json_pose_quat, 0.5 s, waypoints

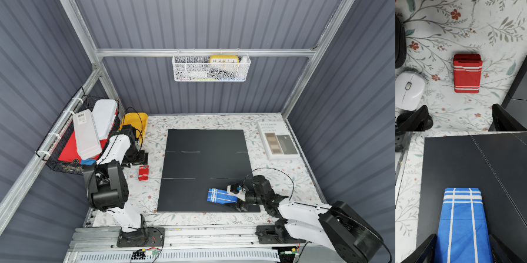R 155 -91 44, 20 82 -53, 97 -22 3, 61. L 307 363 94, 0 4 -100, 12 -99 -4, 78. Camera -113 67 887, 63 -2 -78, -2 -100 1
{"right": {"position": [0.155, -0.091, 0.044], "rotation": [0.293, -0.681, -0.550, -0.385], "gripper": 0.061}, "left": {"position": [0.307, 0.363, 0.094], "rotation": [0.022, -0.998, -0.059, -0.002], "gripper": 0.078}}

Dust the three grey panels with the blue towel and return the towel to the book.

{"right": {"position": [0.135, -0.153, 0.039], "rotation": [0.283, -0.689, -0.567, -0.352], "gripper": 0.055}}
